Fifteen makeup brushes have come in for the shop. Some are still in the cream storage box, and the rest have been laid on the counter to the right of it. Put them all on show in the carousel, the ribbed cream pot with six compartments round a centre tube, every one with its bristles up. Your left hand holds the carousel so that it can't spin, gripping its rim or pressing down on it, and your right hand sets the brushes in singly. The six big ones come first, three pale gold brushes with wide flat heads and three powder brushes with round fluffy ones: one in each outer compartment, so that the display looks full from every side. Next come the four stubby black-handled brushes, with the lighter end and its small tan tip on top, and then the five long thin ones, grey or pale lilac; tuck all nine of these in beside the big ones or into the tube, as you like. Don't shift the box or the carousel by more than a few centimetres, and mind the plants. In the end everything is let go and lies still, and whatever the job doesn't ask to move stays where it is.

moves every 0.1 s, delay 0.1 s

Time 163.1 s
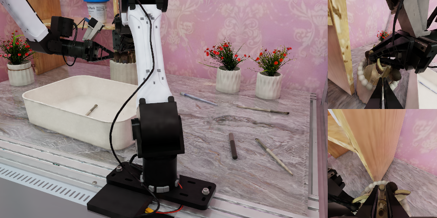C522 R463555527480544588598501522022 L455560518599515503508469405004

R502497501 L499514498495500503500
R502497501 L499514498495500503500
R502497501 L499514498495500503500
R502497501 L499514498495500503500
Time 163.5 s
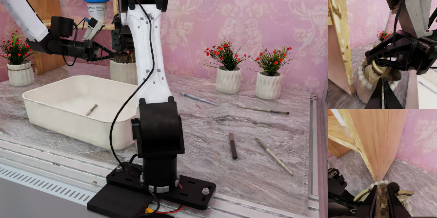C522 R463555527480544588598501522021 L455560518599515503508469405004

R504485495499500499500 L499514498495500503500
R506474489497500498500 L499514498495500503500
R512471479494500496500 L499514498495500503500
R516474472491501494500 L499514498495500503500
